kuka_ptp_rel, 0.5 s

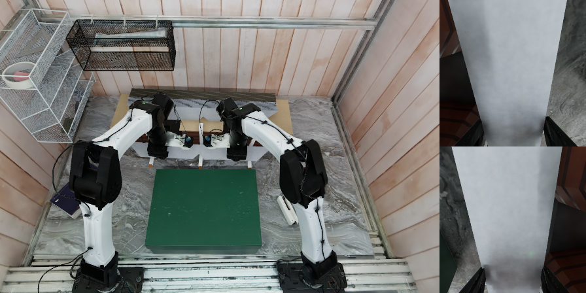R joints 30 126 108 -65 4 -57, 406 -92 85, 16 0 -99, 98 -8 16, 59. L joints -17 121 101 -62 -1 77, 422 173 82, 14 -1 -99, -99 8 -14, 59. Camera -123 -11 898, 56 -2 -83, -2 -100 1

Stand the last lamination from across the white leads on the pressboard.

R: PTP_REL {A1 6.18, A2 -17.92, A3 -19.49, A4 20.70, A5 16.68, A6 -0.92}
R: GRIP(48.4)
L: PTP_REL {A1 -2.92, A2 -21.00, A3 -22.22, A4 24.75, A5 -7.99, A6 0.45}
L: GRIP(48.8)
